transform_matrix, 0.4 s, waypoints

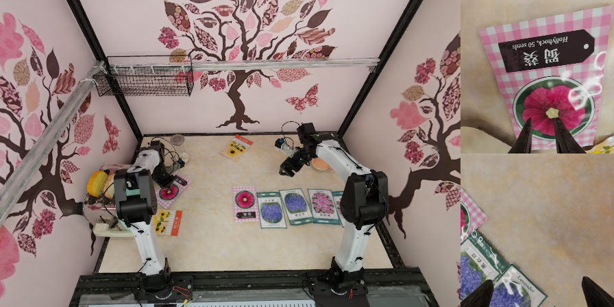R 436 -190 121, 25 32 -92, 76 -65 -2, 93. L 397 357 36, 2 1 -100, -68 -73 -2, 25. Camera -119 67 888, 64 -1 -77, -2 -100 -1
right matrix: 0.597 0.763 0.247 0.436 0.695 -0.646 0.316 -0.190 0.401 -0.017 -0.916 0.121; gripper: 0.093
left matrix: 0.734 -0.679 0.025 0.397 -0.679 -0.734 0.007 0.357 0.013 -0.022 -1.000 0.036; gripper: 0.025

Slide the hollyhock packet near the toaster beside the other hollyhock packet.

right matrix: 0.596 0.763 0.250 0.435 0.696 -0.646 0.312 -0.190 0.400 -0.012 -0.917 0.121; gripper: 0.094
left matrix: 0.734 -0.679 -0.021 0.391 -0.679 -0.734 0.000 0.347 -0.015 0.015 -1.000 0.004; gripper: 0.024
